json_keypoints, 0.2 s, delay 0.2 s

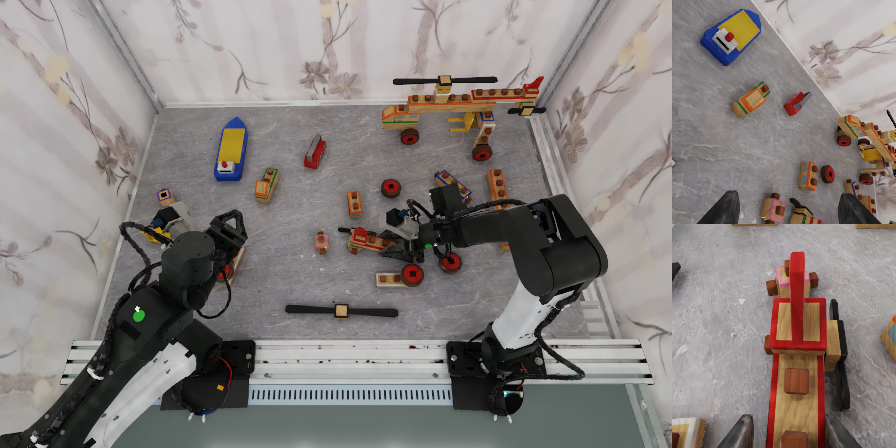R 259 -82 35, 1 86 -51, 100 -6 -8, 42. L 221 237 218, 90 -11 -41, 25 -64 72, 57. Camera -127 9 879, 47 2 -88, 1 -100 -2
{"right": {"points": [257.3, -185.4, 96.0, 227.8, -80.2, 37.5, 289.7, -84.0, 32.6]}, "left": {"points": [112.5, 250.3, 267.9, 230.7, 212.5, 246.0, 211.3, 262.0, 190.6]}}

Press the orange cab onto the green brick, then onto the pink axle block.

{"right": {"points": [266.8, -172.8, 145.9, 241.7, -66.4, 87.5, 304.0, -69.4, 88.5]}, "left": {"points": [162.2, 245.9, 272.3, 270.4, 194.5, 232.9, 261.1, 261.5, 195.6]}}
